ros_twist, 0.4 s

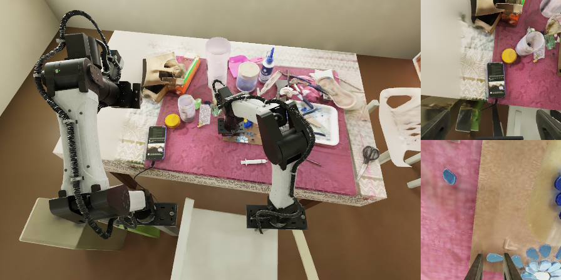R 328 -65 17, 7 3 -100, 6 -100 -2, 22. L 272 265 319, 46 -2 -89, -1 -100 2, 94. Camera -125 -1 847, 46 1 -89, 3 -100 0

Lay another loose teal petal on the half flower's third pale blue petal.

right_twist: {linear: {x: 0.000, y: 0.000, z: 0.000}, angular: {x: 0.00, y: 0.00, z: 0.00}}
right_gripper: {position: 0.013}
left_twist: {linear: {x: 0.000, y: 0.000, z: 0.000}, angular: {x: 0.00, y: 0.00, z: 0.00}}
left_gripper: {position: 0.094}
